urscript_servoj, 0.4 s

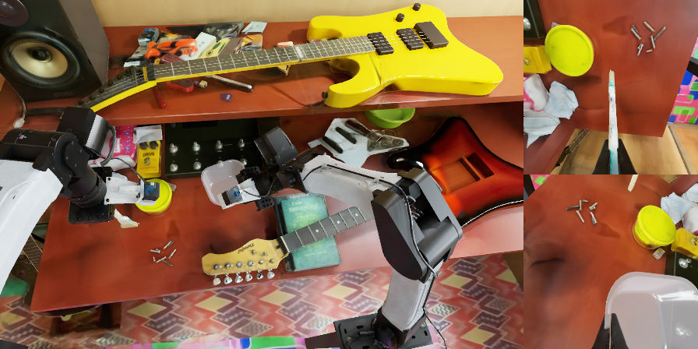R joints 27 112 73 -23 -39 -77, 343 -10 88, 2 73 -68, 91 27 32, 3. L joints -14 96 91 -79 -5 78, 313 246 194, 12 6 -99, -99 5 -11, 7. Camera 14 16 794, 48 -14 -87, -17 -98 6
servoj([0.4751, 1.9612, 1.2692, -0.4002, -0.6892, -1.3426]) # right
rq_move(248) # right
servoj([-0.2468, 1.6698, 1.5832, -1.3838, -0.0850, 1.3693]) # left
rq_move(237) # left

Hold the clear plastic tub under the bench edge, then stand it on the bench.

servoj([0.5778, 1.7362, 1.2085, -0.4562, -0.6353, -1.2259]) # right
rq_move(255) # right
rq_move(255) # left
